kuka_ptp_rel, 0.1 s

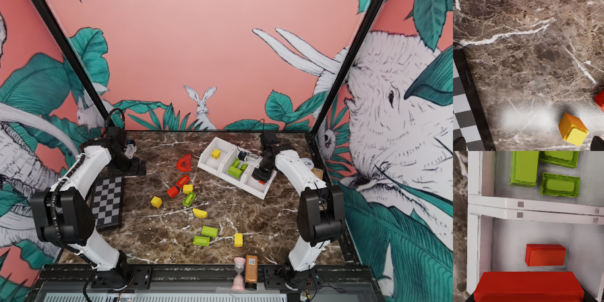R joints 12 98 79 -51 -4 -54, 379 -209 135, 30 14 -94, 88 -42 22, 62. L joints 3 96 82 -63 0 2, 358 324 152, 22 1 -98, 3 -100 0, 91. Camera -118 -61 887, 63 -1 -77, 0 -100 1

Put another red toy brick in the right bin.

R: PTP_REL {A1 -0.37, A2 1.96, A3 1.97, A4 0.42, A5 -0.03, A6 0.09}
R: GRIP(21.4)
